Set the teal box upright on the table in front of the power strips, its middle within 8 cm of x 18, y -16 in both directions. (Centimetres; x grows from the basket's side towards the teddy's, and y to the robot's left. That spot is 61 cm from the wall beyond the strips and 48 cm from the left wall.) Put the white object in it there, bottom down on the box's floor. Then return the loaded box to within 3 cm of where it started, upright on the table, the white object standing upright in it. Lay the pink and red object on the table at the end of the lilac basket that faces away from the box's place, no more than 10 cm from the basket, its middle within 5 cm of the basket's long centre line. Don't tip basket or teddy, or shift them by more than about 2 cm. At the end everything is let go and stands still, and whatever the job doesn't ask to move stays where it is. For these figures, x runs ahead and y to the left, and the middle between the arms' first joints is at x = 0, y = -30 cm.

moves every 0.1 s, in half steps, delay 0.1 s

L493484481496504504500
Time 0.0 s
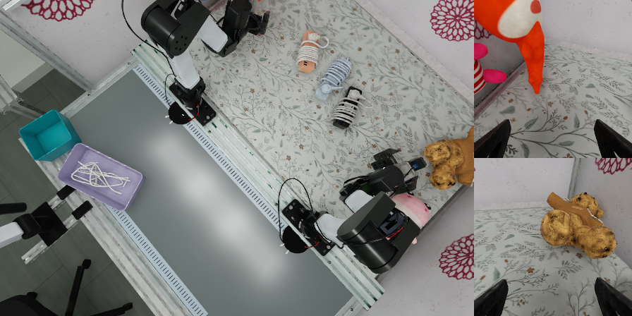C580 R641695284588526541543495410093 L520694425545533583589497454092

L488468462490508508500
L470446438481512515500
L459440420470514524500
L437452405451512536489
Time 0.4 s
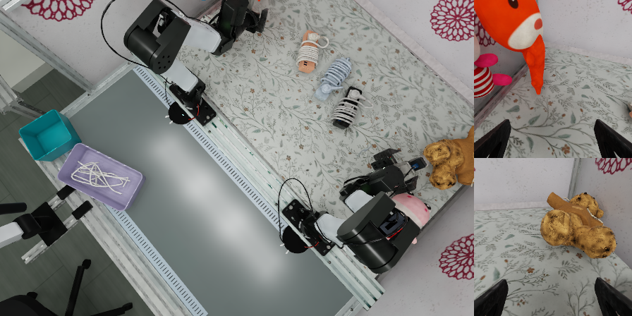C580 R641695284588526541543495410093 L516683419546535582587497452092

L420462398437510546489
L394486390421504555481
L371504380407498561487
L353510380401488559482
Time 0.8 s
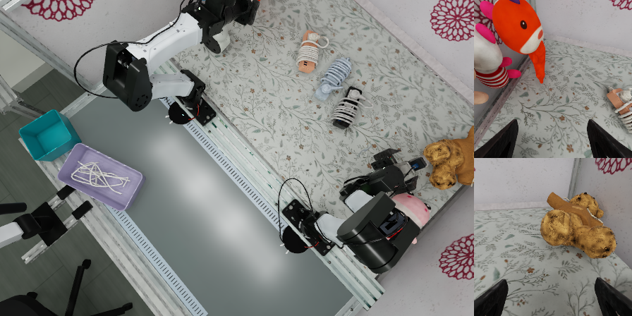C580 R641695284588526541543495410093 L507669409541558570587498451070

L342504376403480553489
L336510383409468541486
L337516388417460532491
L338520399429448519490
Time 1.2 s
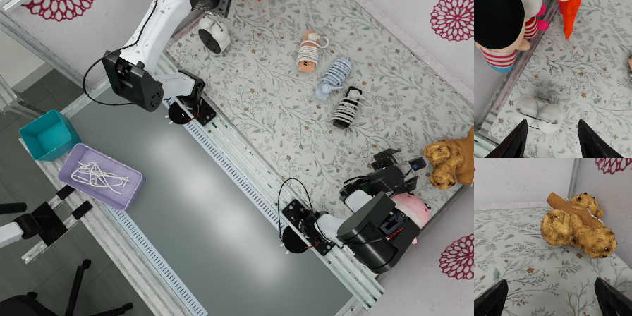C580 R641695284588526541543495410093 L482666399516587547595499469052

L344512410441438511494
L356508415456432504493
L370504420466430499500
L386504421477430495500
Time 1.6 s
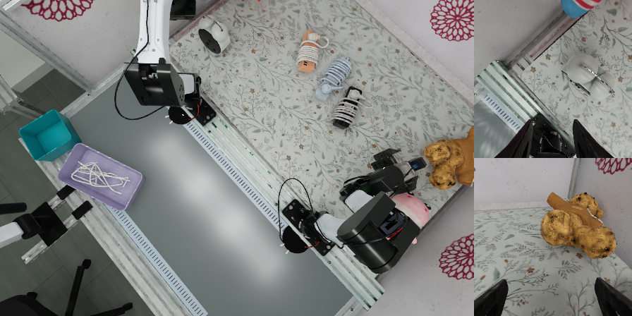C580 R641695284588526541543495410093 L455668388496596528599500512043

L394500423484428494500
L405500420491430495500
L412502415496432496500
L418506406497446497500
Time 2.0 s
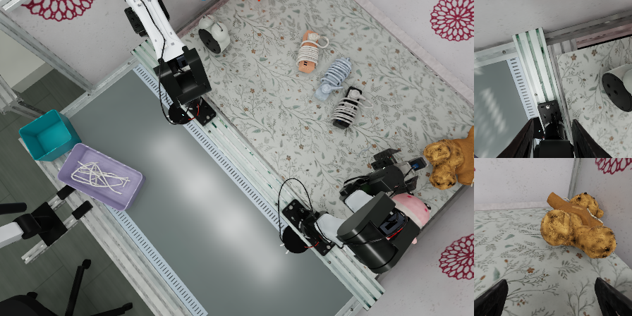C580 R641695284588526541543495410093 L436668376487597519583500556043

L420512398496458496500
L418518394497482494500
L414520395497500494500
L409520398501520496500
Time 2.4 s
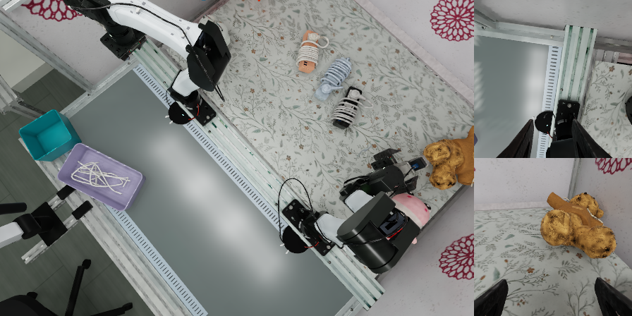C580 R641695284588526541543495410093 L420670356482598513562501578043

L399520403503532497500
L389510405504536504500
L383504405505538510500
L383500405505536513500
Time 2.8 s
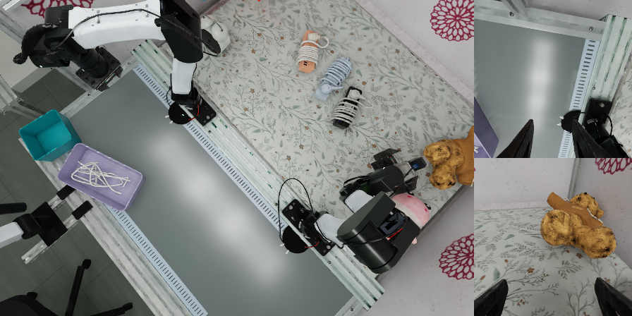C580 R641695284588526541543495410093 L403676338489599513566497575043

L385504404505532510500
L380512415505528507500
L379518428503526508500
L372528451500524508500
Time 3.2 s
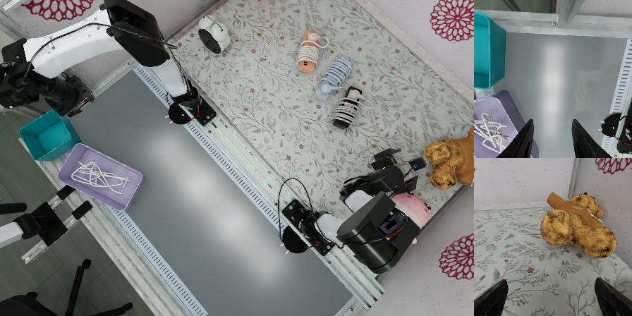C580 R641695284588526541543495410093 L382680321487598514573500568043

L368536467500520508500
L373538485500516508500
L379540496500512508500
L404532508499512507500
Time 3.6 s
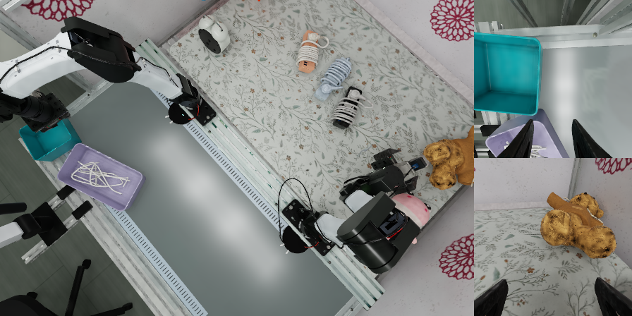C580 R641695284588526541543495410093 L361687314484598513578505562043

L423524508500510506500
L456512506500506503500
L480504504
L499500507
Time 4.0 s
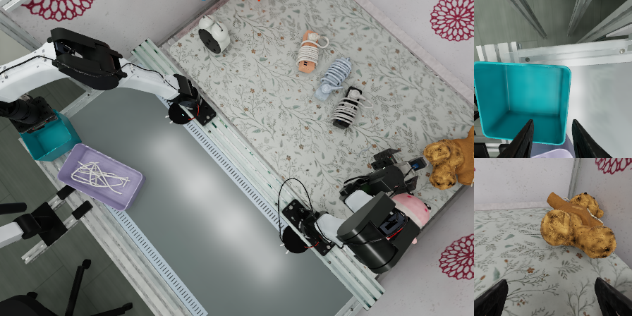C580 R641695284588526541543495410093 L351691315480597512580509560043

L502498507
L505500507
L505500507
L505500507
L505500507
L505500507
L505500507
L505500507
L505500507
L503500508
L505502507
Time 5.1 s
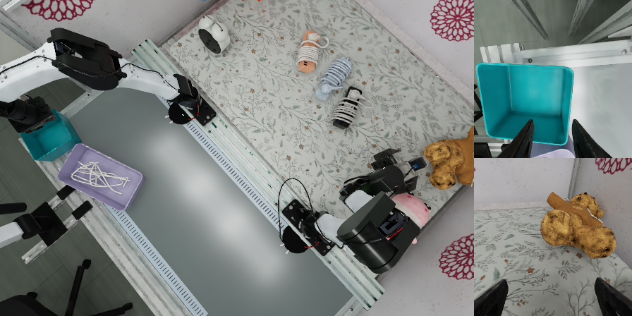C580 R641695284588526541543495410093 L351690315480597512580509559043

L507504507
L506504505
L504504504
L504504504
L504504504
L504504504
L504504504
L504502504
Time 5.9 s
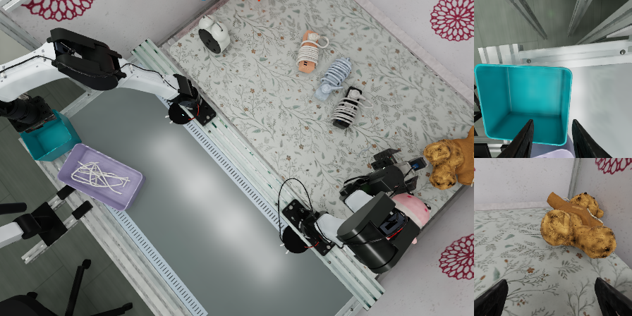C580 R641695284588526541543495410093 L351690315481597512580508559043

L503502503
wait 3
L506500503
L512500505
L520510508501502501500
L529520507501504501500
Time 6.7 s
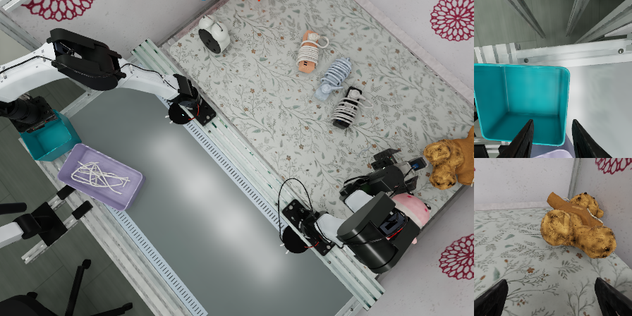C580 R641695284588526541543495410093 L353692316484598513581506559043

L524532506
L510532501499504510500
L496540496499502513500
L485548492498500514500
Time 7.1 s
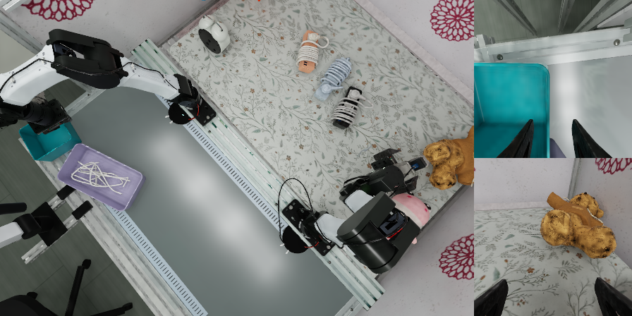C580 R641695284588526541543495410093 L357702317488598515582502557043

L484540491498500514500
L485534492498500511500
L487518494499498510460
L491510495499498507460
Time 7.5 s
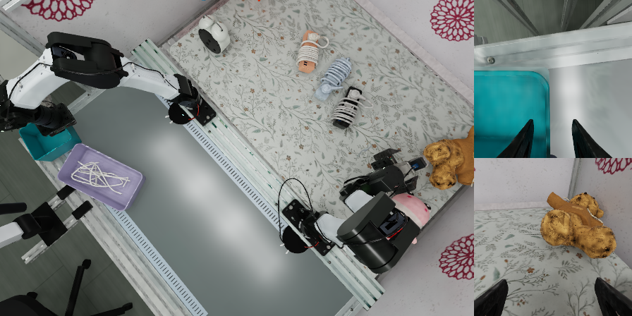C580 R641695284588526541543495410093 L356707317484598514583506556021

L497508497502498504479
L503508497
L506508500
L506508500
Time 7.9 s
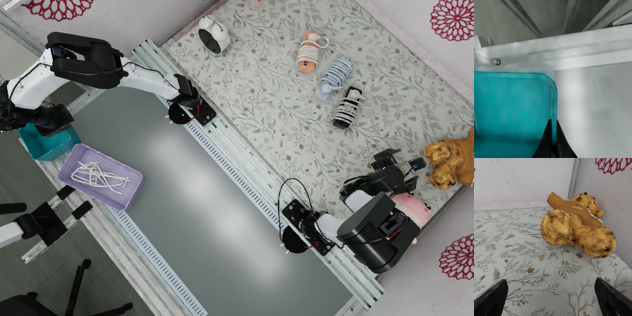C580 R641695284588526541543495410093 L355707317482598513583507556003

L507508501
L507508501
L507508501
L507508501
L507508501
L507508501
L507508501
L507508501
L507508501
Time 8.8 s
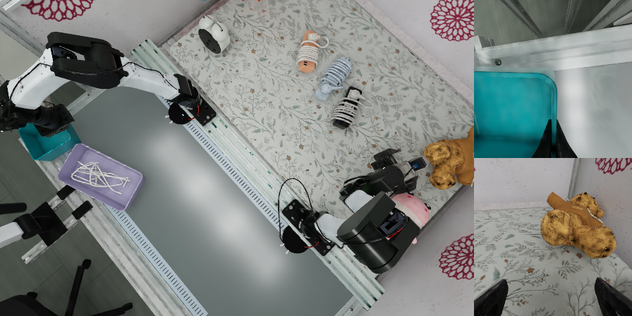C580 R641695284588526541543495410093 L355707317482598513583508556003

L507488501
L506466503
L504432504
L503400506
L516376503
L534366504499496504498
L580374507500494503498
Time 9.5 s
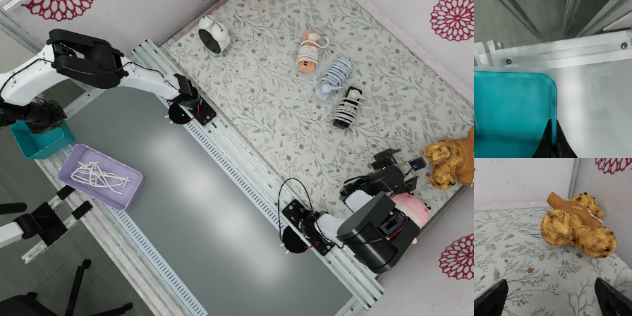C580 R641695284588526541543495410093 L356697317484598514583505556003

L608374509499490504498
L633390518499488507498
L650410528499486504498
L646432554502486504498
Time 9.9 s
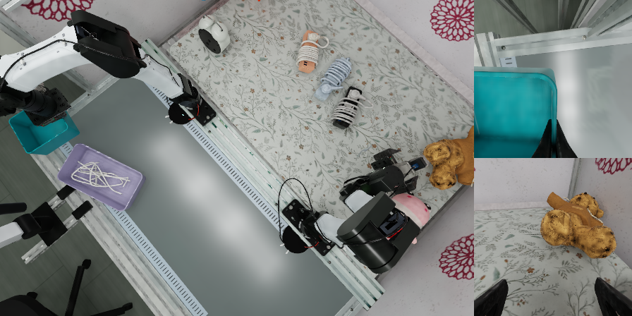C580 R641695284588526541543495410093 L375681320482598514580506559003

L637442570502486504498
L623448590503484506498
L616450608505484507498
L615454615505484507498
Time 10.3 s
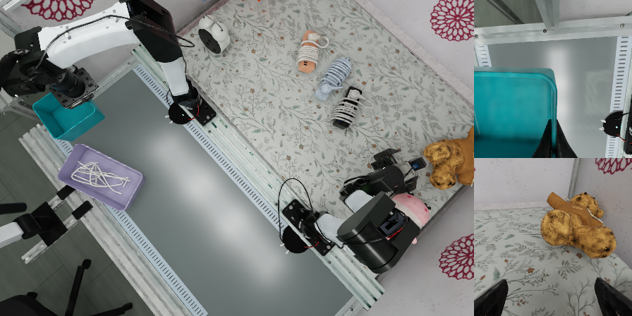C580 R641695284588526541543495410093 L396673334480597514578507562003

L616458613503480506498
L617462609503476506498
L615464602502472504498
L614470595501476501498
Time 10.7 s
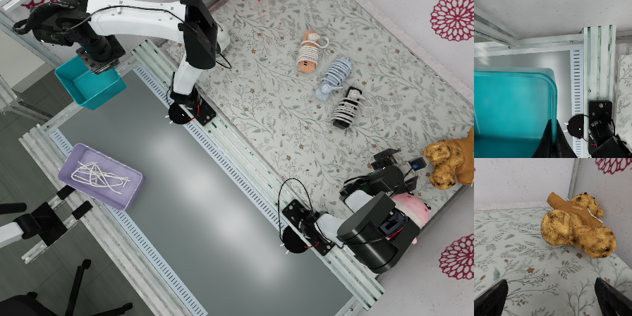C580 R641695284588526541543495410093 L415666356477596518579507561003

L609472588500480500498
L603478577499494501498
L595476570497504506498
L592472559502522510498
